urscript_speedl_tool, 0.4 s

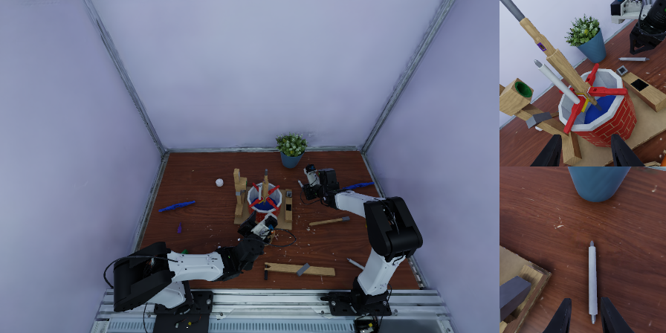R 247 834 552, -25 72 65, 95 4 32, 31. L 18 734 356, 29 23 93, 77 52 -37, 50. Camera 895, -2 77 64, 100 3 0

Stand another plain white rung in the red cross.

speedl(in_tool([-0.012, 0.008, 0.027, -0.01, 0.00, -0.02]), a=5) # right
rq_move(171) # right
speedl(in_tool([-0.001, 0.000, -0.001, 0.00, 0.00, 0.00]), a=5) # left
rq_move(118) # left
